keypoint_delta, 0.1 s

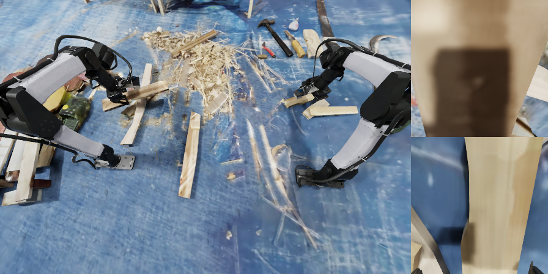R 508 665 448, 0 100 -2, -33 2 94, 77. L -418 588 417, 7 100 3, 29 0 -96, 63. Camera 716, -4 94 33, 100 4 0

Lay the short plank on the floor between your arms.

R500521502500498493498501502 L530508470488499532503502452
